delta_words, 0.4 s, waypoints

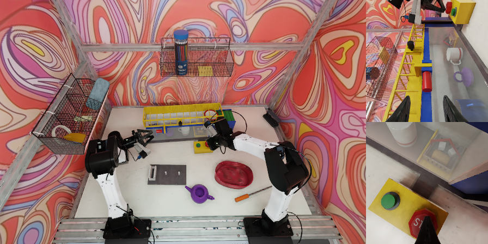R 149 814 533, -33 81 49, 82 -2 58, 0. L -173 755 535, 90 0 43, 0 100 0, 45. Camera 891, 0 77 64, 100 0 0

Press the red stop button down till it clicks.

R right 3 up 12 near 8 tipnear 2 tipright 1 L right 15 away 7 tipnear 1 ccw 1 close 1
